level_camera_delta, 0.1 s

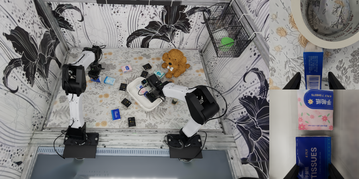R 122 903 474, -15 94 31, 76 -9 64, 43. L -270 886 625, -13 99 3, 19 0 98, 47. Camera 940, 1 86 50, 100 -1 0

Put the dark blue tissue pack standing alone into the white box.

R500500500500500500493 L501504500499499500499
